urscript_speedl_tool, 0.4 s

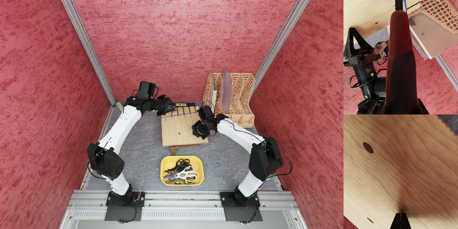R 142 751 459, -36 90 24, 61 43 -67, 0. L 15 555 501, 80 51 31, -2 -49 87, 31. Camera 885, 0 77 63, 100 0 0

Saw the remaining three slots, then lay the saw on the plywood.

speedl(in_tool([0.000, 0.000, 0.000, 0.01, 0.00, 0.01]), a=5) # right
rq_move(255) # right
speedl(in_tool([0.035, 0.007, 0.024, 0.00, 0.00, 0.00]), a=5) # left
rq_move(255) # left
